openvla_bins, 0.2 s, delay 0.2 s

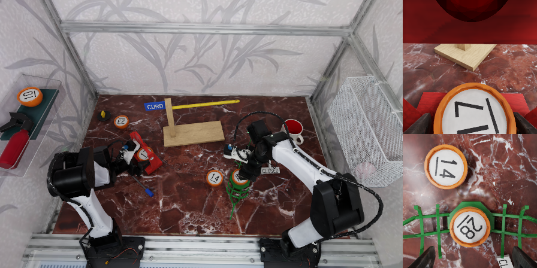R 163 133 928, -29 45 84, 33 -78 53, 83. L -248 93 1032, 69 -32 66, 68 61 -41, 82. Camera 945, 1 -57 -82

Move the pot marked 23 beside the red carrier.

128 128 128 128 128 128 223 111 137 116 129 127 128 222
